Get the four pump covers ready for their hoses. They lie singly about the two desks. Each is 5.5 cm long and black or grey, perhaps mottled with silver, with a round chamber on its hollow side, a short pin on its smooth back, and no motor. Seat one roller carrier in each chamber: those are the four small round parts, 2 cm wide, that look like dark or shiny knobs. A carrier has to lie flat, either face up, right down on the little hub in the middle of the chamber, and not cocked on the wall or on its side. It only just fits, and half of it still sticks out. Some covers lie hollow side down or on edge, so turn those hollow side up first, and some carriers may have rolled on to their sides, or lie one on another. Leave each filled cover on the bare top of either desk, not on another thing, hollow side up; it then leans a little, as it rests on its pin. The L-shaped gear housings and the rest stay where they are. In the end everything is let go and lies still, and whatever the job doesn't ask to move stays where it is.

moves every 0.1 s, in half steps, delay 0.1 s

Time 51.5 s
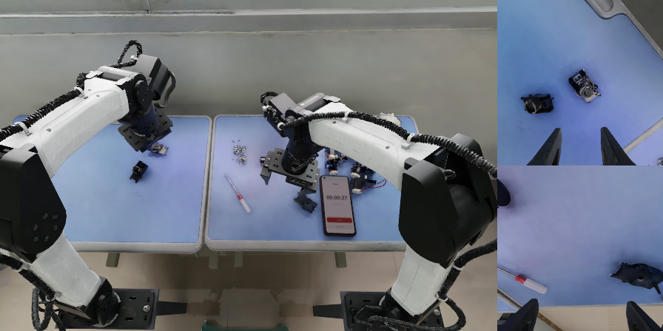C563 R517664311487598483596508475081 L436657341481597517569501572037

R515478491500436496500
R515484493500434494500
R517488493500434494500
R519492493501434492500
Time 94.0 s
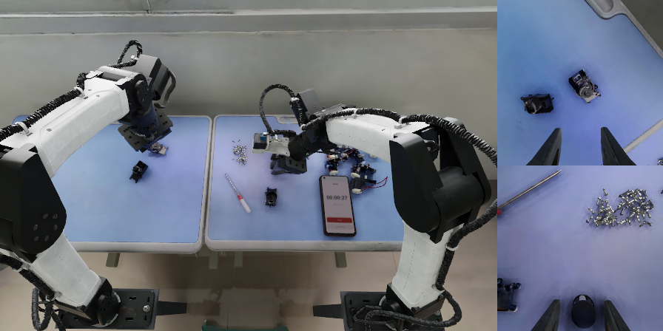C563 R512677333449586499503503600041 L436657341481597517569501572037

R498486498503496508500
R498486498501496508500
R498486498501496508500
R498486498501496508500
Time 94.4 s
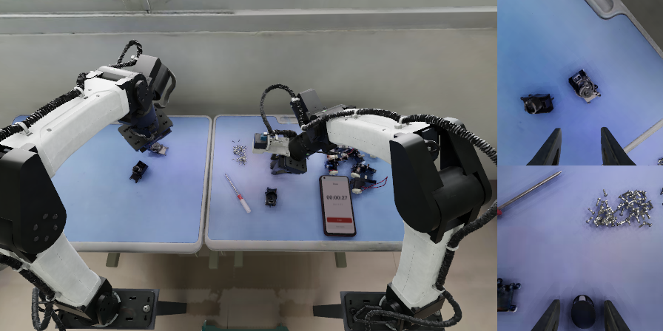C563 R512677333448585499503503600041 L436657341481597517569501572037

R498486498502498506500
R498488498
R498488500
R498488502
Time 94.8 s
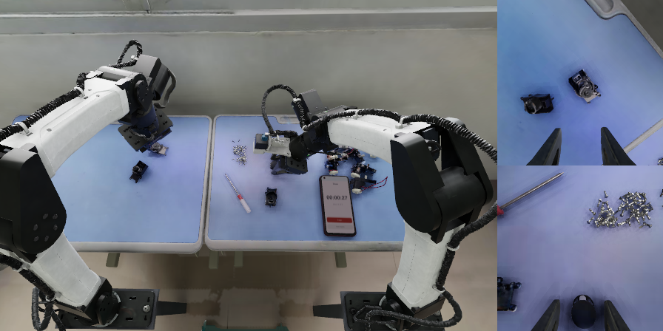C563 R512677332447585499502502600041 L436657341481597517569501572037

R498486502
R498488502
R498488504
R498488504
R498488504
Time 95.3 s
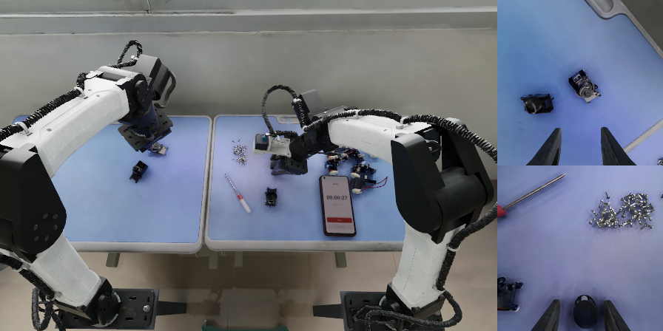C563 R512676332446584499502502600041 L436657341481597517569501572037

R498490504
R498494504
hold
hold
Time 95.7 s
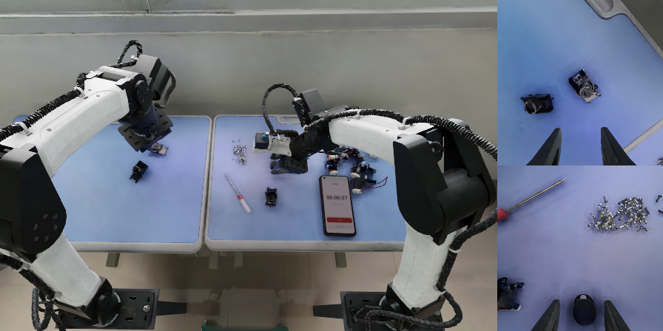C563 R512675332446584500502502600041 L436657341481597517569501572037

hold
R500496504
R500494504
R498494504
R498494506
R500496504
R500496504
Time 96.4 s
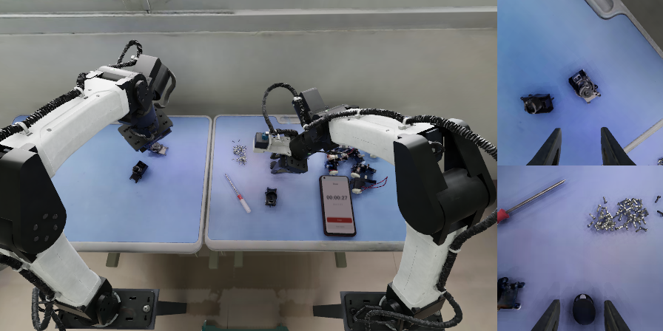C563 R512675332446584500502502600041 L436657341481597517569501572037

R500498504
R500498504
R500498504
hold
hold
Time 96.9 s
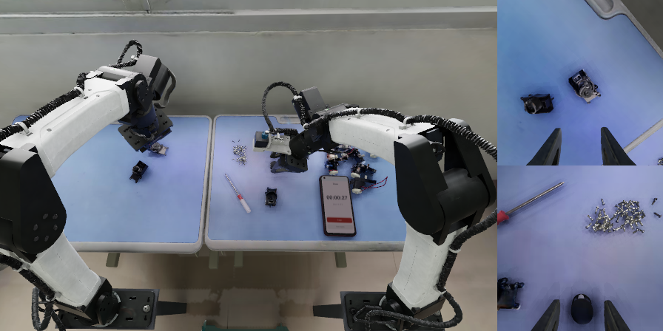C563 R511674333446584500502501600041 L436657341481597517569501572037

hold
hold
R500502500500500500473
R500502500500500500472
R500502500500500500485
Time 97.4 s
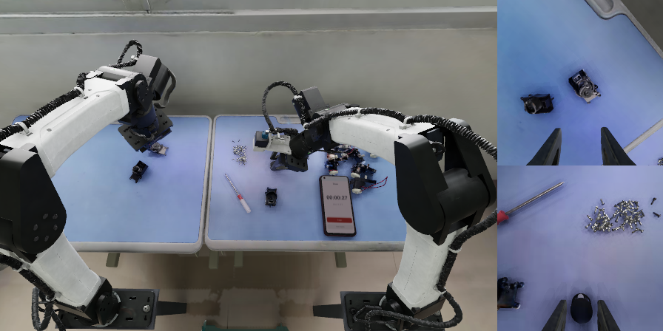C563 R511674333446584500502501600023 L436657341481597517569501572037

R500502500500500500495
R500502500500500500495
R500502500500500500495
R500474494500500502489
R501448488502500502490
R495424452493500508490
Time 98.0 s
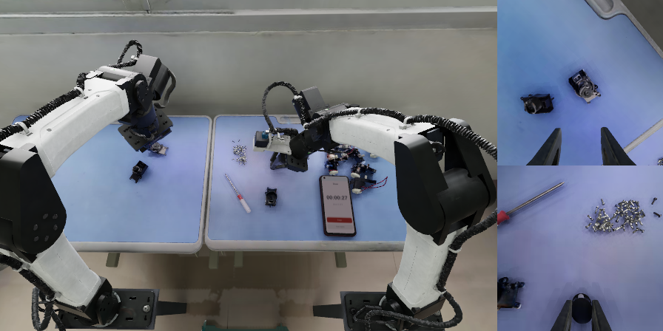C563 R512674333446584499502502600018 L436657341481597517569501572037

R488408419485500511490
R483432401477500510490
R485472397469500508490
R485504403466498504490
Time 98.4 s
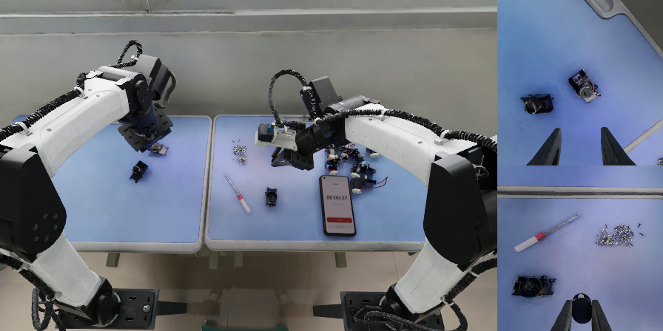C563 R511659326440580499502502600018 L436657341481597517569501572037

R491516429472500500490
R494516445480500501490
R493518453484500501490
R493516457488500501490
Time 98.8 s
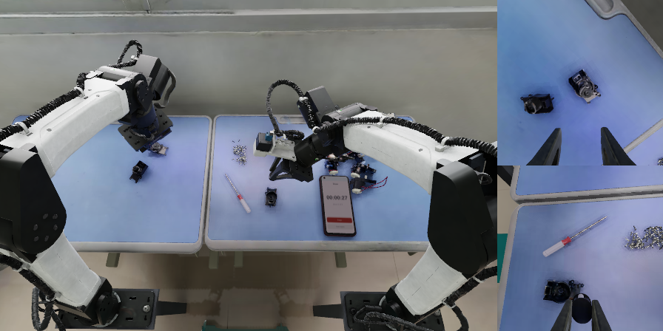C563 R510660318439579490502514599018 L436657341481597517569501572037

R492518465490500499490
R494518475492500499490
R493520481492498497490
R495524482492498497490
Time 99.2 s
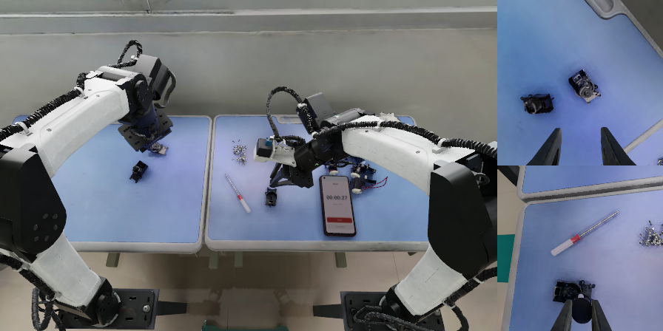C563 R510662315440579487502518598018 L436657341481597517569501572037

R495530480490498497490
R495534482490498495490
R495534482490498495490
R495532482490498495490
R495532482490498495490
R495534482490498495490
R497530484492498497490
R499520488
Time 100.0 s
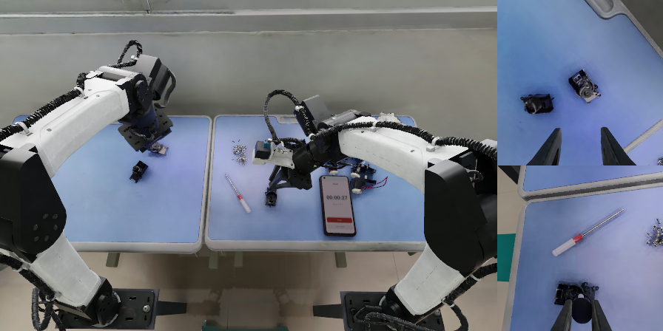C563 R509665313441579484502521598018 L436657341481597517569501572037

R500508496
hold
R496498504
R498498502
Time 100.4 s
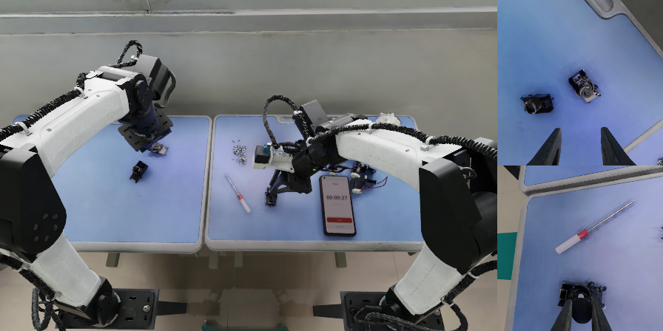C563 R510667312442579482502523597018 L436657341481597517569501572037

hold
hold
hold
hold
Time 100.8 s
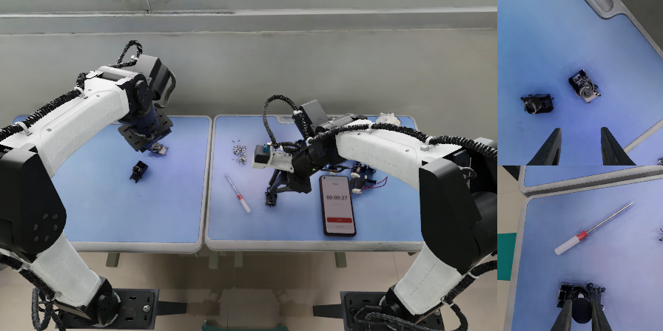C563 R509666312441579483502523597018 L436657341481597517569501572037

R498504496498500498490
R495508492498498498490
R495510490
R495512490496498498490
R498514494
R500514498494500498490
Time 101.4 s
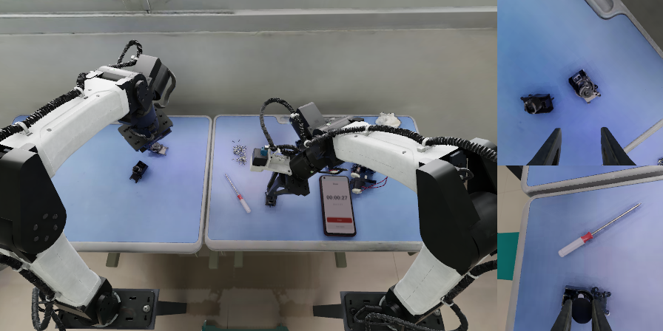C563 R508667310442579481501524597018 L436657341481597517569501572037

R502514498
R502514498494500496490
R502512498
R502512498
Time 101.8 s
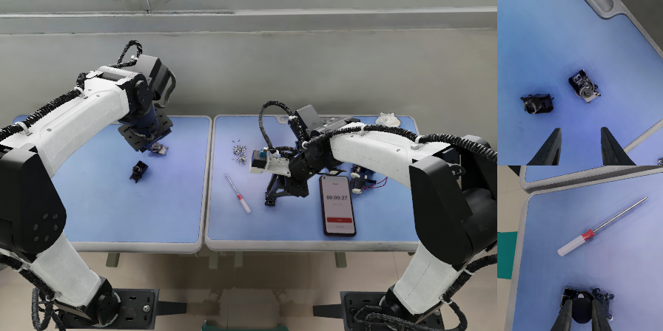C563 R508670310442579479501526597018 L436657341481597517569501572037

R502510500496500498490
R502510500
R502508500
R502504500
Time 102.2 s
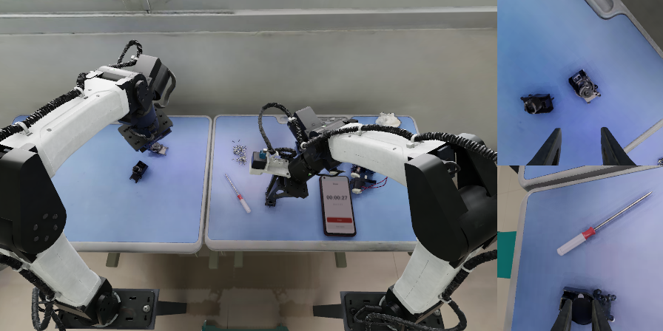C563 R508671309443579478501527596018 L436657341481597517569501572037

R502504502
R502504502
R502504502
R502504502
R502504504
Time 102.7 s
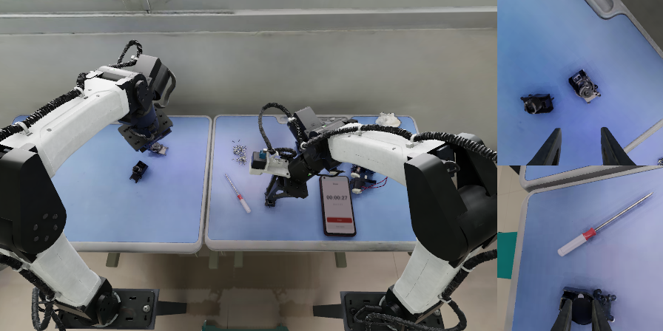C563 R508671309442579478501528596018 L436657341481597517569501572037

R502504504
R502504504
R504504504
R504504502
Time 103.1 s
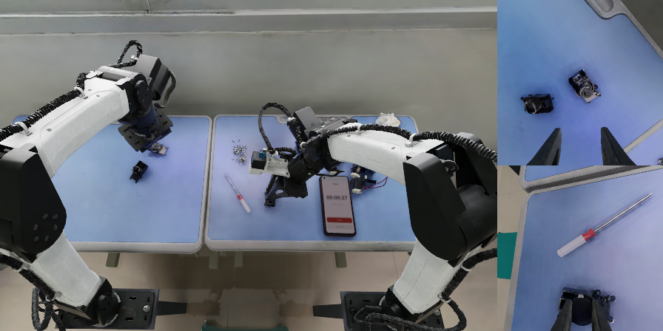C563 R508671309442578477500528596018 L436657341481597517569501572037

R504504502
R504504502
R504504502500500496514
R504502502500500496511
R504502502500500496508
R502496500
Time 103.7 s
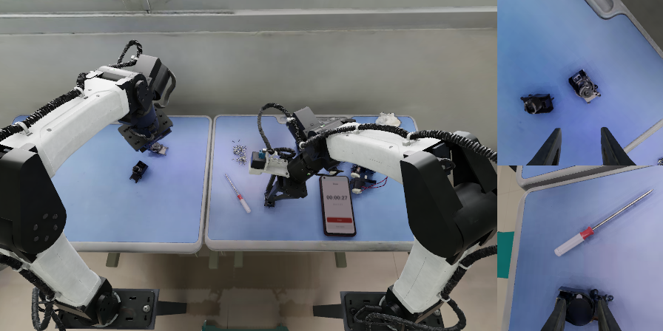C563 R508672310443579477501528596030 L436657341481597517569501572037

R502496500
R502496500
R502488502504500500507
R502482502506500502508
R500470504508500507505
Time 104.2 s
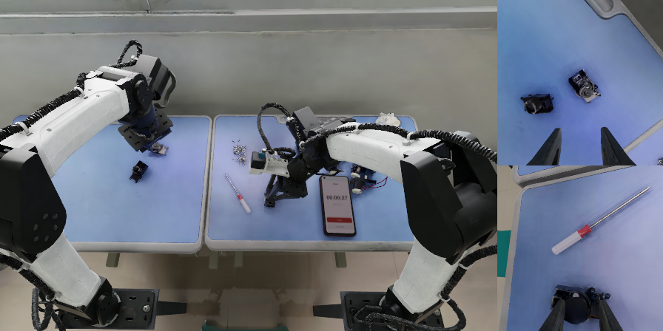C563 R509672310444580478501527596034 L436657341481597517569501572037

R498458504509502509500
R496440504507500511500
R496422504507500511500
R494394494505500510500
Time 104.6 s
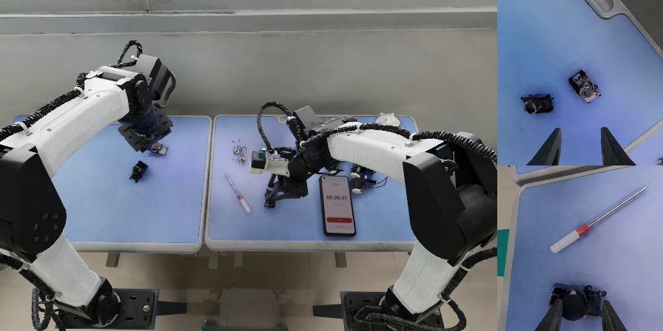C563 R509671311445581480502526597037 L436657341481597517569501572037

R495372484505500508500
R497392482503500508500
R501426482500500506500
R501462480496500504500
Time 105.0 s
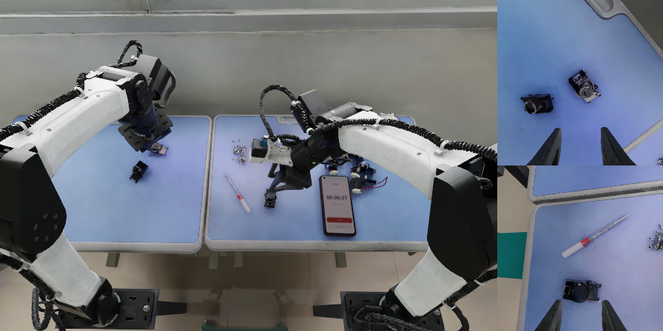C563 R509658312443580483501521598037 L436657341481597517569501572037

R501474480496500504500
R497474486498500506500
R497474488500500506500
R497474490500500506500
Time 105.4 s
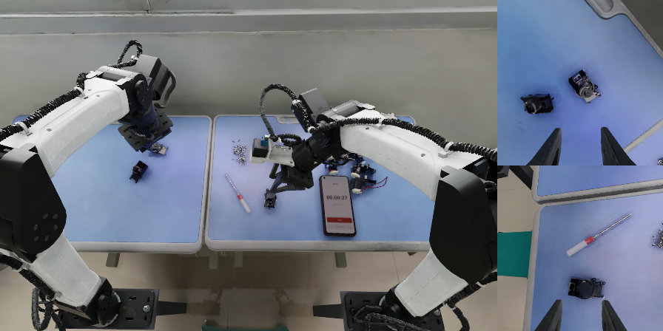C563 R509657311444581482502523597037 L436657341481597517569501572037

R495476492499500508500
R494484494500500506500
R494492496
R494498496
